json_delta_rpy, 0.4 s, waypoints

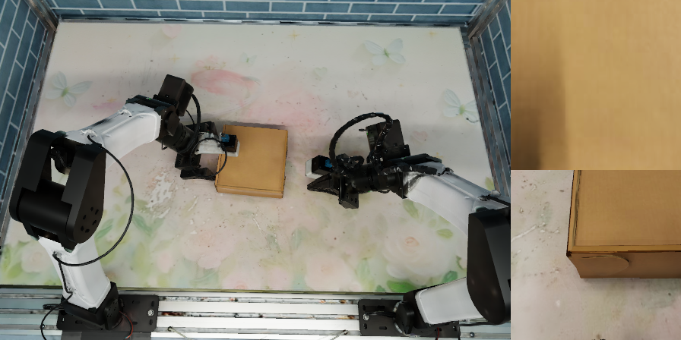R 265 -117 51, 4 77 -64, 100 -7 -2, 0. L 337 107 16, -5 -52 -85, -100 8 1, 83. Camera 0 9 839, 36 0 -93, 2 -100 0

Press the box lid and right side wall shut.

{"right": {"position": {"x": 5.6, "y": 31.1, "z": 21.5}, "rotation": {"roll": -18.3, "pitch": 0.9, "yaw": -0.9}}, "left": {"position": {"x": -0.1, "y": -0.1, "z": 0.1}, "rotation": {"roll": -0.1, "pitch": 0.0, "yaw": 0.0}, "grip": 0.91}}
